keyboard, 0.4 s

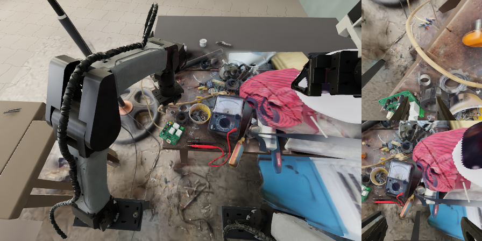R 282 241 202, 3 87 49, 100 -1 -5, 93. L -55 502 330, 0 100 -1, 85 1 53, 35. Camera 564, -2 89 46, 100 2 0

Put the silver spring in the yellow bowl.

L> d3 f30 s2 x1
